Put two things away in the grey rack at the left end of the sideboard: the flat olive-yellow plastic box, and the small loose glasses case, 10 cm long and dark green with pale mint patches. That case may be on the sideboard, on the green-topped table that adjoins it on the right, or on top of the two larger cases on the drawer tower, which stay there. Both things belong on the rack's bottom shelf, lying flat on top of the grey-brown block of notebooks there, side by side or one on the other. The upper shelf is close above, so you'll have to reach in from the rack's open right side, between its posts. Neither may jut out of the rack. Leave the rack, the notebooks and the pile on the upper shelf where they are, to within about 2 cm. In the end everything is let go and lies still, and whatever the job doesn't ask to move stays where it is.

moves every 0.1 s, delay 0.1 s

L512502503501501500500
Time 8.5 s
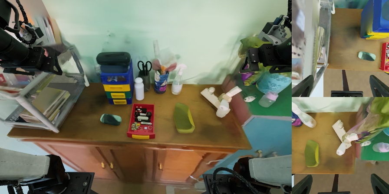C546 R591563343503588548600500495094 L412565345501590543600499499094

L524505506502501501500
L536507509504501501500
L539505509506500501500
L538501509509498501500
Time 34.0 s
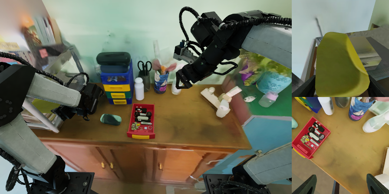C546 R535582349474591532580501560081 L395614352407522529530501595082

R464517504500490501500 L493496499501496504490
R455520502500487501500 L492496500501496504490
R464517502500489501500 L494495500501497504490
R465517502500490502500 L494494500501497503490
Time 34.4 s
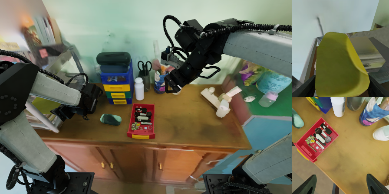C546 R523588349472592528572501569081 L393616352406522526527502596082

R463517501500489502500 L494494501502497503490
R455520499500486502500 L493495502501496503490
R462517499500488502500 L495495502501497503490
R463515500500488503500 L495495502501497503490
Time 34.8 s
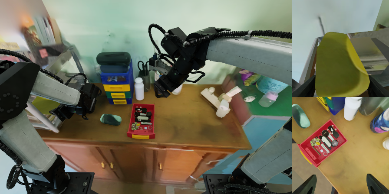C546 R513594349470592524565502576081 L391616353405522524525502597082

R461514500501488503500 L494495500501497503490
R453517498501486503500 L493496500501497503490
R460512499501488503500 L495495501501497503490
R459510500502488505500 L495495502502497503490
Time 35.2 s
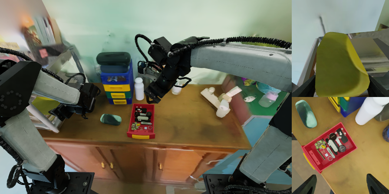C546 R503601347468593520557502582081 L389617353405522522523502597082

R458509500503488505500 L495496502501497503490
R451513499503486505500 L493496500501497503490
R459511498501488505500 L495495500501497503490
R460513498501488505500 L495495501502498503490
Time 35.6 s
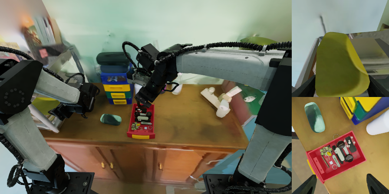C546 R493605346465592517548501588081 L388617353405522520521502598082

R459513498502488505500 L495496501501498503490
R452516497502486505500 L493496501501497503490
R459513495501488505500 L495497499500498503490
R461515494501488505500 L495496500500498503490
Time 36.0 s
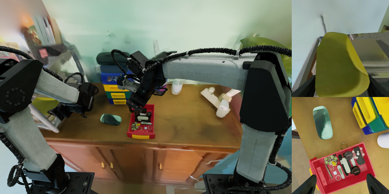C546 R483611345463592514538501592081 L386618353404522518519501598082

R462515495502489505500 L495496501500498503490
R458517495502488505500 L494496501499498503490
R461516494501489505500 L495496501499498503490
R468515496501491504500 L496496501500498503490
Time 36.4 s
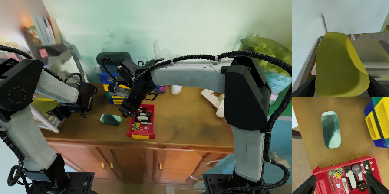C546 R475617343461591512530501595081 L385619353404522517518501598082

R474512499501493504500 L496496502500498503490
R476510501501494504500 L495496502500498503490
R478510500500495504500 L496495502501499503490
R480509498500495504500 L496494501501499503490
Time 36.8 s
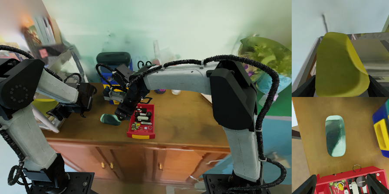C546 R471621343460591511527500596081 L384619354404522516517501599082

R483506498500496504500 L498494501500499503490
R483506498500496504500 L497496499499499503490
R484508498500496503500 L496497498499498503490
R484511498499496503500 L495498498499498503490
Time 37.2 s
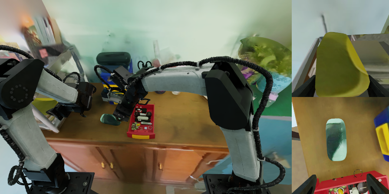C546 R469622343458590512526499597081 L384619354404521516516500599082

R484512498499496502500 L494498498499498503490
R485508498499496503500 L496497499499498503490
R486504498499497503500 L497496499499499503490
R488501498500497503500 L499496499499499503490
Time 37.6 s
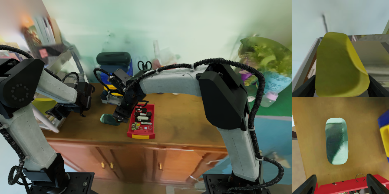C546 R468625343459591511526500597081 L382620354403521515515500599082

R488501498500497503500 L499496499
R488501498499497503500 L499496498499499503490
R489501498499497503500 L499496498
R489501498499497503500 L499496498
R489502498499497503500 L499496498
R489502498499497503500 L499496498
R489502498499497503500 L499496498
R490502498499497502500 L499496498
R490502498499497502500 L499496498
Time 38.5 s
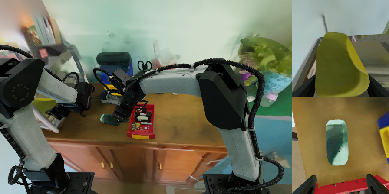C546 R467624343458590511525500597081 L382619354403521515515500599082

R491502498499497502500 L499497498
R493502497 L499497498
R493502497 L499497498
R493502498 L499497498
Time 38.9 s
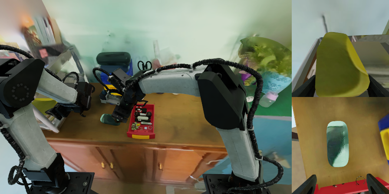C546 R466624343458590510525500597081 L382619355403520515515500599082

R493502498 L499497498
R493502498 L499498498
R493502498 L499499498
R493502498
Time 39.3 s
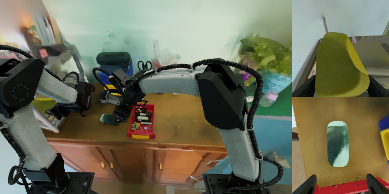C546 R466624343457590510524500597081 L382619354403519515515500599082

R494502498 L500500498
R496501498 L500500498
R498500499 L500500498
L500500498
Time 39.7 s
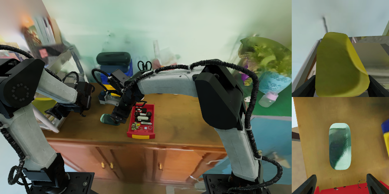C546 R465625342457590509523501597081 L382618355403519514515500599082

L500500498
L500500498
R497502501 L500500498499500500514
R495504501 L500500498499500500512
R491508501 L500500498499500500511
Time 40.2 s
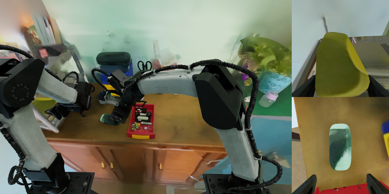C546 R464625343456589509523501597081 L382618354403519514515500599092

R489510501500499500500
R489512501
R490512502
R492512502
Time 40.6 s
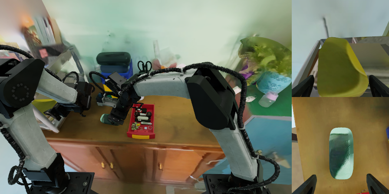C546 R461629343456590508521501598081 L382618354403518514515500599092

R492512502
R493512502
R495512502
R497508502
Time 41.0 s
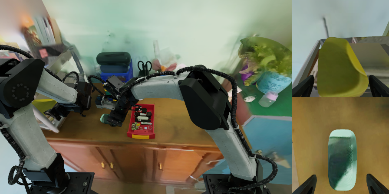C546 R459633343456590508520501598081 L382618354403518514515500599092

R498507502
R499508502
R500510501
R502513500
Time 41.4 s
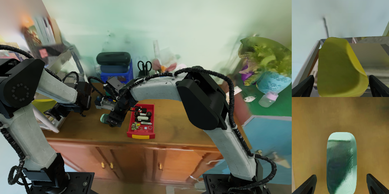C546 R458634343455589509520501598081 L382618354403518514515500599092

R503514499
R504515499
R505514498
R507515497499501497500
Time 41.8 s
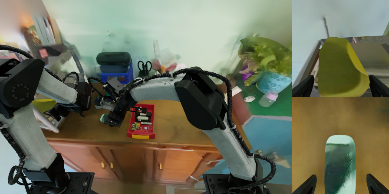C546 R457635344454588510520500598081 L382618354403519514515501599092

R508514496498501497500
R508513496498501497500
R508513496498501497500
R508513496498501497500
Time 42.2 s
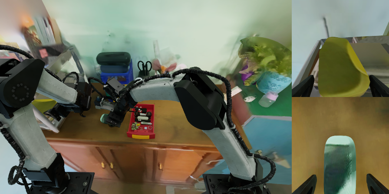C546 R457635344453588510520500598081 L382618354403519514514501599092

R508513496498501497500
R508513496498501497500
R508513496498501497500
R507511496498501497500
R506508498
R505507498
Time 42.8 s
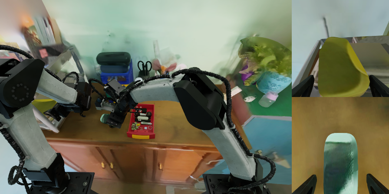C546 R457637344454588509520500598081 L382618354403519514515501599092

R505507498
R505507498
R505507498
R505507498
R505507498
R505506498
R504504499
R502502500
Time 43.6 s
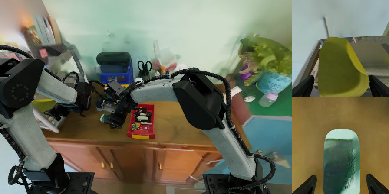C546 R458638343456589508520501598081 L382618354403519514515501599092

hold
hold
R501500500500501500460
R501499500500501500460
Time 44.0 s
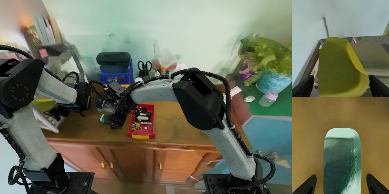C546 R458639343456589508520501598061 L382618354403519514515501599092

R501499500500500500460
R501499501500500500460
R501499501500501500460
R501499501500501500460
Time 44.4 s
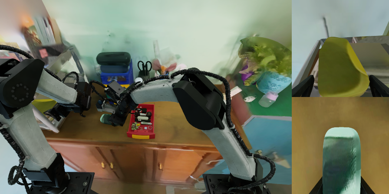C546 R458639343456589508520501598046 L382618354403519514515501599092

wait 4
R503492500
R504485500
R508471499500500500490
R512458498500499500490
R517444498501493501490
R518432498503487503490
R513434501504487506490
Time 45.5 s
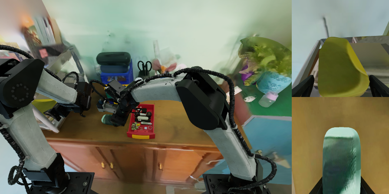C546 R462634341459591505517502599046 L382618354403519514515501599092

R515434503504483507490 L508499499500501500500
R518435501504479508490 L515497498500503500500
R525437500504474508490 L527492496500507500500
R531436500505472509490 L538486496501511500500
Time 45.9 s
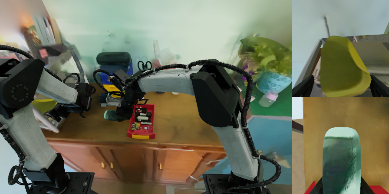C546 R469625342457590499502503600046 L385618353403520516517502599092

R535439498505472510490 L543483495501515500500
R538445495505471509490 L543485491499517500500
R529455491504477508490 L530491491497513501500
R533465488503477507490 L528494495496514500500
